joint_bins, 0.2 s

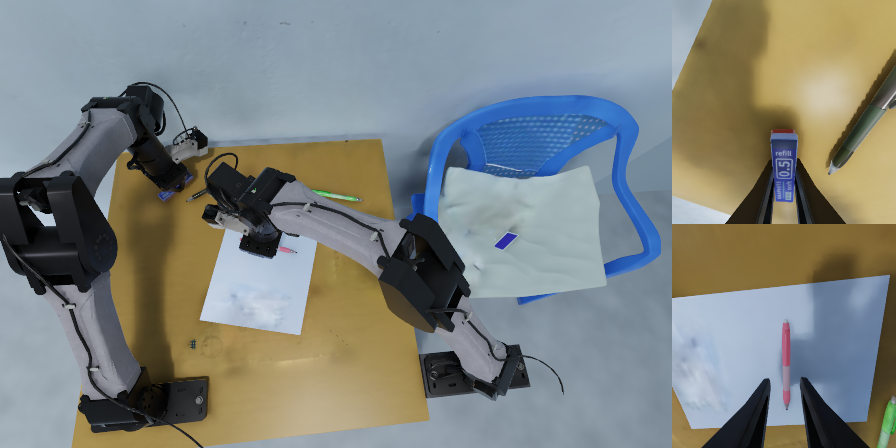R joints 53 135 116 -60 -3 -19, 294 98 45, 6 18 -98, 95 -32 0, 33. L joints -1 136 112 -65 1 44, 458 301 12, 0 0 -100, -72 -70 0, 20. Camera 59 -4 729, 36 -8 -93, -9 -99 5

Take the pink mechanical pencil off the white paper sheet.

127 128 121 135 128 127 94 128 128 128 128 128 128 49
